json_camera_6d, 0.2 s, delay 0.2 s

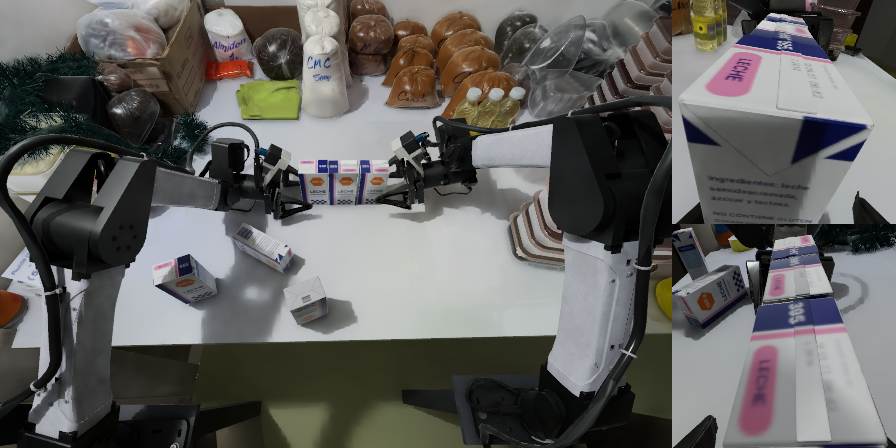R 96 -85 628, -97 17 19, -2 -79 62, 75. L -66 -71 646, 99 9 11, 0 77 -64, 76. Camera 563, 0 -51 -86
{"right": {"position": [0.096, -0.085, 0.628], "rotation": [-0.259, -0.593, -0.763, -0.019, -0.786, 0.618], "gripper": 0.075}, "left": {"position": [-0.066, -0.071, 0.646], "rotation": [0.146, -0.629, -0.764, 0.003, 0.772, -0.635], "gripper": 0.076}}

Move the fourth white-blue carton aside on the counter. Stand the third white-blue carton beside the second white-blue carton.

{"right": {"position": [0.154, -0.116, 0.591], "rotation": [-0.454, -0.447, -0.771, -0.014, -0.861, 0.508], "gripper": 0.076}, "left": {"position": [-0.121, -0.113, 0.594], "rotation": [0.227, -0.494, -0.839, 0.003, 0.862, -0.507], "gripper": 0.076}}
